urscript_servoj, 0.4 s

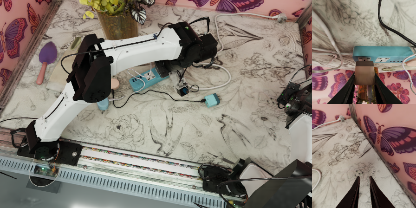R joints -28 61 32 -12 1 0, 281 -450 121, 67 -35 -65, -46 -89 0, 24. L joints -54 140 129 -82 -32 84, 346 -18 80, 41 34 -84, -65 76 -1, 40. Camera -102 -69 700, 43 7 -90, 17 -98 0
servoj([-0.4803, 1.0694, 0.5615, -0.2063, 0.0119, -0.0041]) # right
rq_move(190) # right
servoj([-0.9480, 2.4494, 2.2453, -1.4283, -0.5624, 1.4748]) # left
rq_move(146) # left

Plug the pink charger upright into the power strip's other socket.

rq_move(188) # right
servoj([-0.9485, 2.4588, 2.2108, -1.3872, -0.5607, 1.4739]) # left
rq_move(255) # left
